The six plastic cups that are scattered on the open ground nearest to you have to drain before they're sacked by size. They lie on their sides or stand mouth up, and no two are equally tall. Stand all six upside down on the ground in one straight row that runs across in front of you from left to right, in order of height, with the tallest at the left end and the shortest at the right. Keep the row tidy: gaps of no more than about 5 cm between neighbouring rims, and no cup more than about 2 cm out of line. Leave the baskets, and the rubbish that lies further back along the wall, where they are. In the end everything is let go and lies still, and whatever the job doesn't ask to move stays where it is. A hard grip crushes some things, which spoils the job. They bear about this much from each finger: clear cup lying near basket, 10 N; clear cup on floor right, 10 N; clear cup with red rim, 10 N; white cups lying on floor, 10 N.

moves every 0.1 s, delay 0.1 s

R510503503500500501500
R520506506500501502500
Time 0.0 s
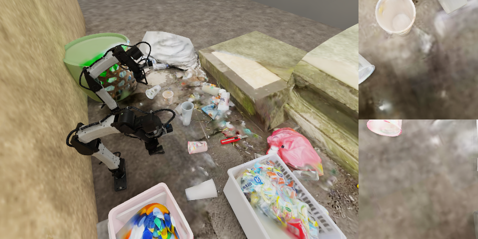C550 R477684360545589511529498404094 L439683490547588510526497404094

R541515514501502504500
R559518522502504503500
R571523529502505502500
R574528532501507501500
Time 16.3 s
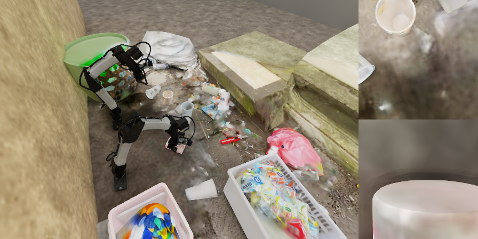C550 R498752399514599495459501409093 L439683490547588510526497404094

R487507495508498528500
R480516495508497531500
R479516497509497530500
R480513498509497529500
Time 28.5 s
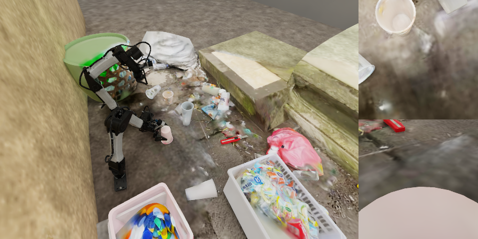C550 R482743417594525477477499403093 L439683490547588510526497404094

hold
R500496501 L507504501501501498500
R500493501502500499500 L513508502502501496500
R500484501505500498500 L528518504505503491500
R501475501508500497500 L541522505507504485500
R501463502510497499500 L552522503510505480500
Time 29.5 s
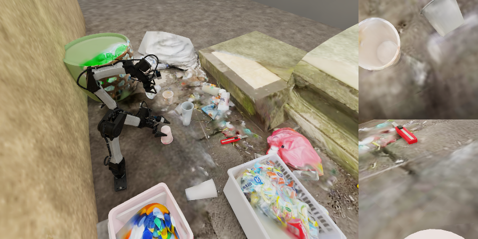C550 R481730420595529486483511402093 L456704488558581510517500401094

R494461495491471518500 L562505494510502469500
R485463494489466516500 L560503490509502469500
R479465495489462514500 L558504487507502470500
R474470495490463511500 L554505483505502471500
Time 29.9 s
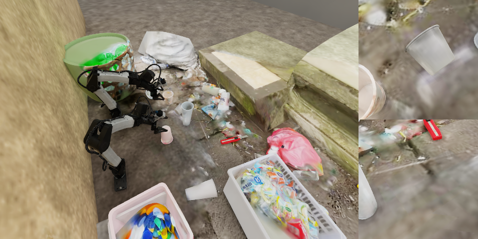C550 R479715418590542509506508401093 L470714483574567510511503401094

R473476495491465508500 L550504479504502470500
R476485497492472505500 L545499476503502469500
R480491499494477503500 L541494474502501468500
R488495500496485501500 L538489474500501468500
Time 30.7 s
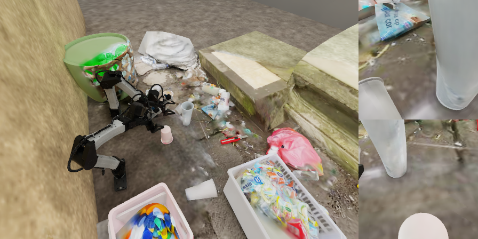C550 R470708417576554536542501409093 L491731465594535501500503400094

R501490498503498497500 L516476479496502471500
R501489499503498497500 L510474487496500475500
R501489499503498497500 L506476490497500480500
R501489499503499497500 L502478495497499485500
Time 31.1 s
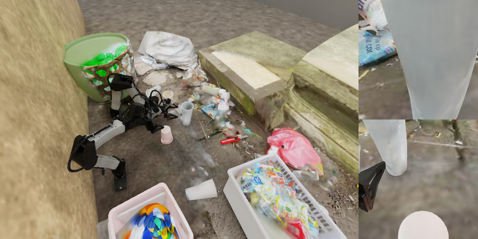C550 R470708417576555536542501409093 L496732458599517496496502400094

R502489499503499497500 L500482498498498489500
R502488499503499497500 L499487500498498492500
R502488499504499496500 L499493500498498495500
R502488499504499496500 L498496500498498496500
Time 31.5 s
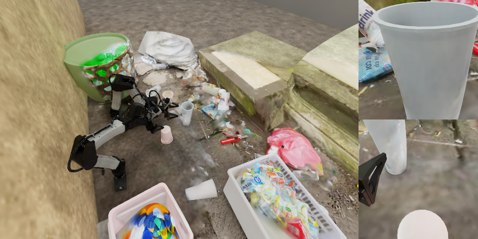C550 R469709416575555535542500409093 L497728457600508496496501400094

R502487499504499496500 L498497500498498497500
R502487499504499496500 L498498500498498497500
R502487499504499496500 L499498499498499497500
R502487499504499496500 L499498499499499497500
R502487499504499496500 L499498499499499497500
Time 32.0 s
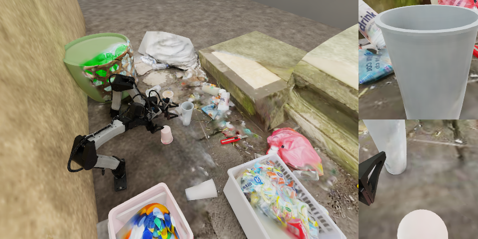C550 R469708416575555535542500409093 L497727457600508496496501400094

R502489500504499497500 L499498499499499497500
R502491501503499497500 L499498499499499497500
R502494503503499498500 L499498499499499497500
R502495503503499498500 L498498499499499497500
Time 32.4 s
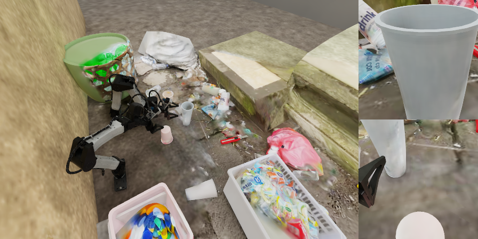C550 R469707415576554536543500410093 L497727457600508496496501400094

R502495503503499499500 L498497499499499497500
R502494504503499498500 L498498500
R502494504503499498500 L499498500
R502494504503500498500 L499498500
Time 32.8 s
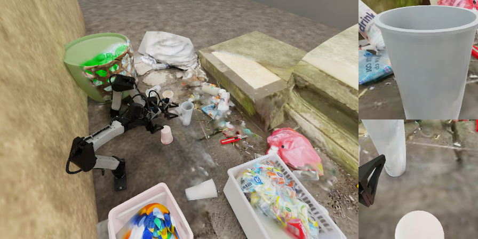C550 R469707415576554536543500410093 L497727457600507496496501400094

R502494504503500498500
R502494504503500498500
R502494504503500498500
R502494504503500498500
R502494504503500498500
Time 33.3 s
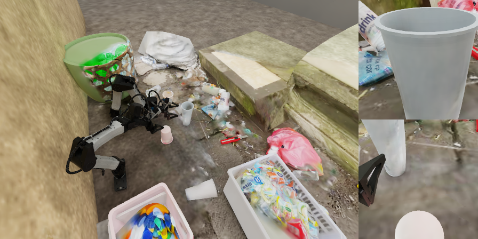C550 R469707415576554536543500410093 L497727457600506496496501400094

R502494504503500499500
R502495503
R501497502
R501497502
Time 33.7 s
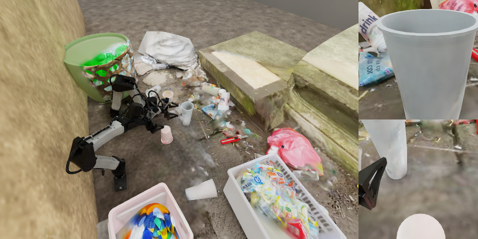C550 R470706416576553537543501410093 L497727457600505497497500400094

R501497502
R501497502
R501497502 L507502498
R501497502 L514504497
R501497502 L527505494500500499500
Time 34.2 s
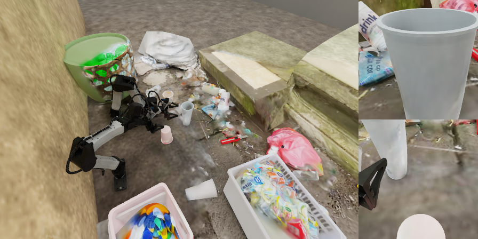C550 R470706416577553537543501410093 L497728457600506497497500400094

R501497502 L535501493500499497500
R501498501 L536499493500499496500
R501498501 L526497495500499497500
R501498501 L522495499500499497500
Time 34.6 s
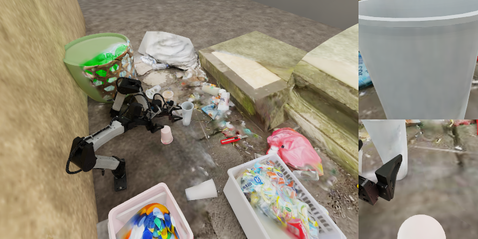C550 R470706416577552537543501410093 L505731454600505497497500400094

R501498501 L520493500500499496500
R501498501 L521494500500499496500
R501498501 L519495500500500497500
R501498501 L516494500500500497500
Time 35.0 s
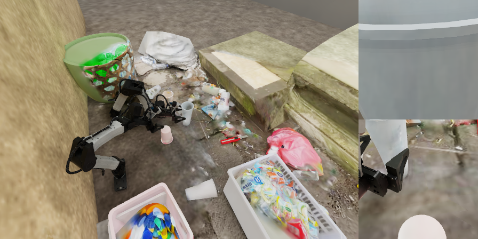C550 R470706416576552538543501410093 L511732454600503498498500400094

R501498501 L514492500500500497500
R500498501 L514493500
R500498501 L514494500500500497500
R500498501 L515494500
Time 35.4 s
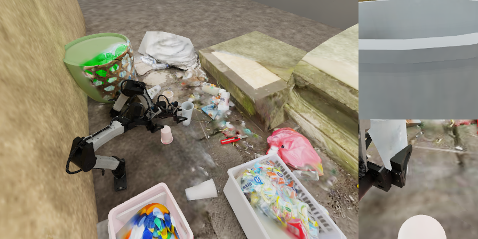C550 R470706416576552538543501410093 L514732454600501498498500400094

L512495501
L508494501
L506494501
L506494501
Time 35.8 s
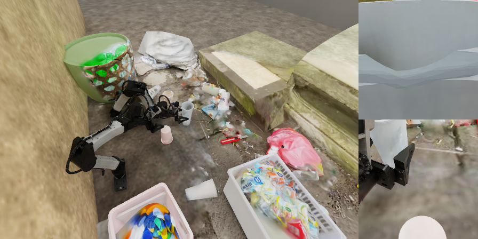C550 R470705416577552538543502410093 L515732454600500498498500400094

L506494501
L506494501
L505495501
L503499501
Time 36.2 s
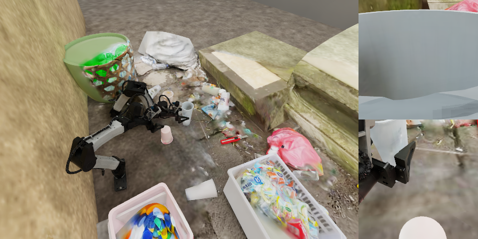C550 R470705416577552538543502410093 L516730454600499498498500400094

L501502501
L501503501
L501503501
L501503501
L501503501
L501503501
L501503501
L501504501
L500503501
L500503501
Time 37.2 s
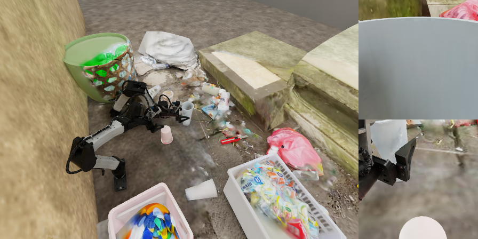C550 R470705416577552538543502410093 L517730454600498498498500400094

L500502501
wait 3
L500501499500500500495
L500501499500500500495
L500501499500500500495
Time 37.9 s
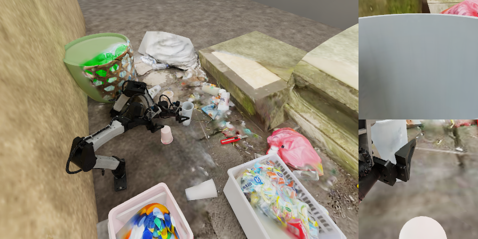C550 R470705416577552538543502410093 L517730454600499498498500400091

L500500501500500500495
L500500501500500500495
L500499501500500500495
L500500500500500500495
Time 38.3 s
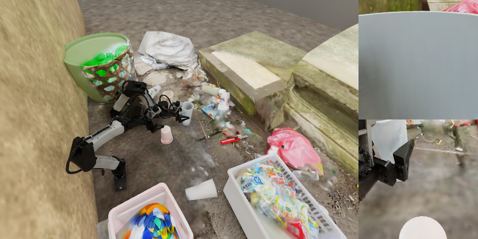C550 R470705416577552538543502410093 L517730454600499498498500400084

L500500499500500500495
L500500500500500500495
L500500500500500500495
L500499501500500500495
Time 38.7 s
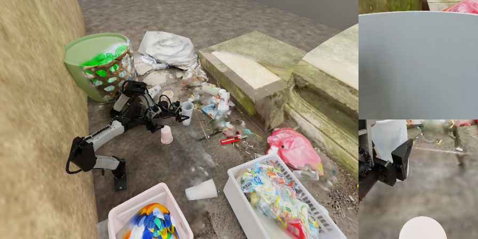C550 R470705416577552538543502410093 L517730454600499498498500400077

L500500500500500500495
L500500500500500500495
L500499500500500500495
L500491501500500498509
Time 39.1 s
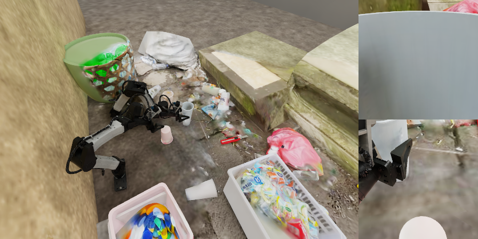C550 R470705416577552538543502410093 L517730454600499498498500400076

L500484501
L504473502503500500500
L508462504506500504500
L508454507511500510500
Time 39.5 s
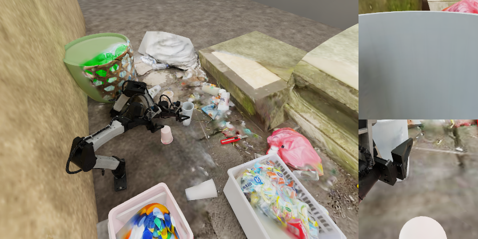C550 R470705416577552538543502410093 L518730454600501498498500400076

L507448510514500513500
L499454514517501517500
L492468514518502522500
L482484514519504528500
